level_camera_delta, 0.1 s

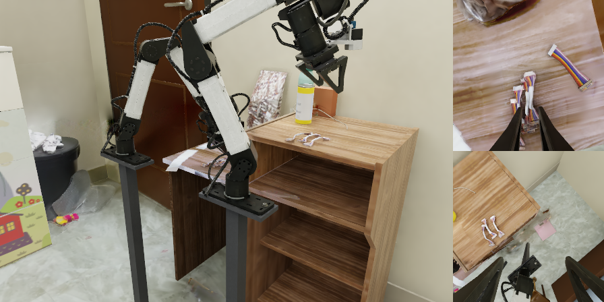R 243 129 809, 48 88 9, 19 0 -98, 94. L 2 473 1268, 32 91 25, 57 2 -82, 25. Camera 523, 0 35 94, 100 0 0

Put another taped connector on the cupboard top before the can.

R500500500 L495501499498502499501
